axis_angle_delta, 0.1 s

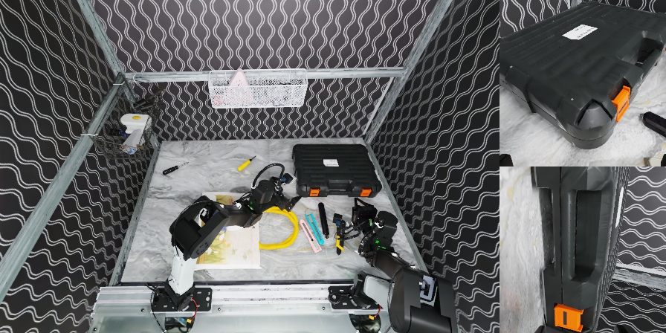R 307 -354 92, 94 -1 -34, 34 3 94, 43. L 370 -101 118, 56 -77 -30, -81 -58 -3, 92. Camera -121 56 902, 61 1 -79, -1 -100 -2

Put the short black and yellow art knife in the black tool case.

done
